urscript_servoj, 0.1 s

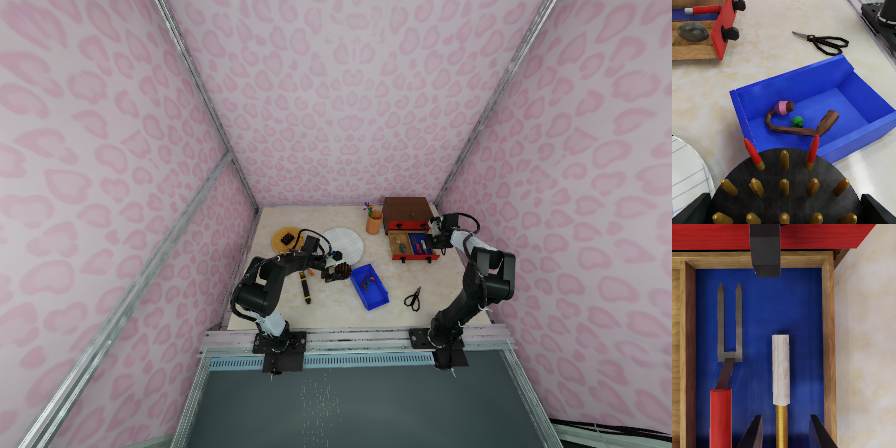R joints -14 99 65 -29 -5 -11, 401 -390 80, 46 -2 -89, -4 -100 0, 26. L joints -21 95 46 -11 60 57, 256 52 104, -7 -89 -45, -100 8 0, 76. Camera -134 87 887, 64 -1 -77, -2 -100 -1
servoj([-0.2488, 1.7286, 1.1412, -0.5040, -0.0935, -0.1858]) # right
rq_move(185) # right
servoj([-0.3650, 1.6555, 0.8026, -0.1947, 1.0435, 0.9922]) # left
rq_move(49) # left

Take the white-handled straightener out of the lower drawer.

servoj([-0.2465, 1.7341, 1.1413, -0.4965, -0.0946, -0.1870]) # right
rq_move(181) # right
rq_move(80) # left
